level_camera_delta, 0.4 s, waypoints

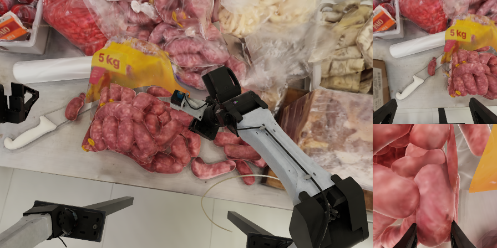R 27 714 165, -46 89 4, 39 16 90, 41. L -337 468 169, 8 87 48, 99 -1 -16, 95. Camera 777, 1 98 22, 100 -1 0

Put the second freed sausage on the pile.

R586457436495512465497 L500500500
